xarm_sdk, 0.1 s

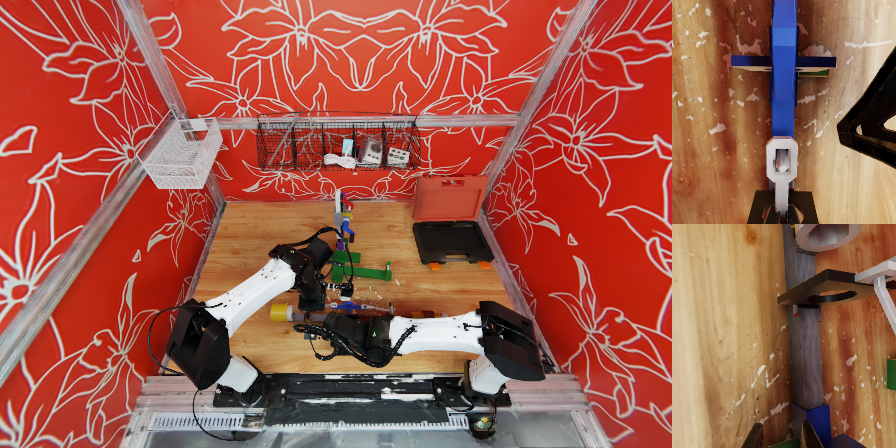R 146 75 72, 43 41 -80, 90 -9 44, 20. L 205 115 115, -2 -22 -97, -100 3 1, 5. Camera -138 59 881, 65 1 -76, 0 -100 -1
right.set_servo_cartesian([145.8, 74.7, 72.3, 151.5, -24.2, 96.7])
right.set_gripper_position(177)
left.set_servo_cartesian([205.0, 115.1, 115.2, 179.5, -13.0, -91.8])
left.set_gripper_position(46)

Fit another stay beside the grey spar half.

right.set_servo_cartesian([145.2, 73.5, 75.2, 151.5, -24.4, 96.4])
right.set_gripper_position(179)
left.set_servo_cartesian([203.9, 115.8, 114.6, 179.3, -12.8, -91.7])
left.set_gripper_position(0)
